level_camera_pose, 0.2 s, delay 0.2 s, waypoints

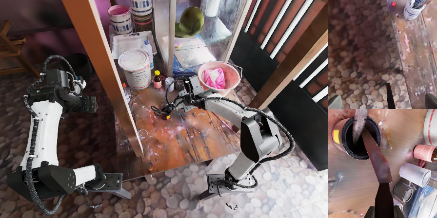R 77 694 515, -37 78 51, -37 -62 69, 21. L -359 585 408, -2 88 47, 100 2 0, 93. Camera 826, -1 83 56, 100 1 0
R519674379463578551463438569021 L410646352498588547600502500093

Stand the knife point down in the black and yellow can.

R519678378466580548461441571010 L410646352499588547600502500094
